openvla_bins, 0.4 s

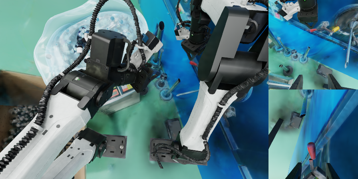R 262 -148 572, 27 48 84, 81 -58 7, 37. L 58 -62 419, 75 -19 64, 57 68 -47, 37. Camera 1071, -4 -32 -95

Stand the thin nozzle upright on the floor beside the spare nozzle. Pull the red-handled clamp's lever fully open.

128 129 130 127 128 127 97 163 148 136 138 155 152 98
